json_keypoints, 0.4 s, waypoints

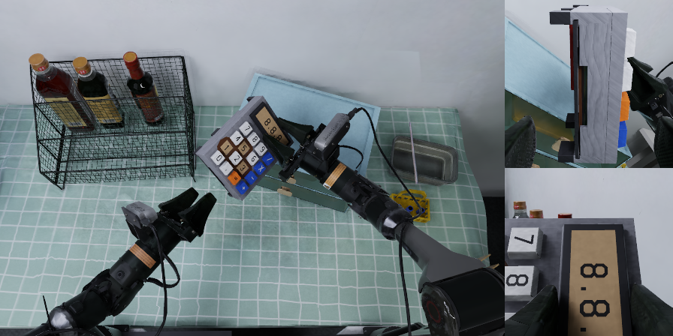R 386 -54 288, 63 78 4, 78 -63 1, 40. L 252 92 267, 78 -63 -2, -43 -56 71, 66. Camera -1 1 937, 43 -1 -90, 0 -100 1
{"right": {"points": [311.1, -147.3, 283.3, 362.9, -35.0, 288.0, 409.8, -72.9, 288.5]}, "left": {"points": [159.1, 167.6, 269.6, 234.0, 68.4, 297.6, 271.0, 116.2, 236.9]}}

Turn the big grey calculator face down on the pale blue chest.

{"right": {"points": [312.1, -147.3, 281.8, 379.5, -47.6, 286.2, 395.0, -60.1, 286.3]}, "left": {"points": [160.5, 164.9, 271.5, 233.8, 65.0, 301.9, 272.3, 111.9, 240.4]}}
